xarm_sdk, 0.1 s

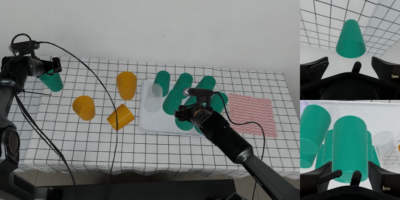R 313 -178 177, 57 1 -82, -2 100 0, 63. L 456 390 162, 55 15 -82, -30 95 -2, 99. Camera 5 10 838, 45 -5 -89, 4 -100 8
right.set_servo_cartesian([312.8, -178.0, 176.6, 179.9, 34.5, -179.2])
right.set_gripper_position(537)
left.set_servo_cartesian([455.8, 389.9, 161.7, -178.6, 34.5, -161.9])
left.set_gripper_position(843)

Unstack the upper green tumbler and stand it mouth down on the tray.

right.set_servo_cartesian([316.4, -178.9, 172.9, 180.0, 35.4, -179.4])
right.set_gripper_position(190)
left.set_servo_cartesian([459.7, 392.6, 150.9, -179.4, 35.3, -162.7])
left.set_gripper_position(850)
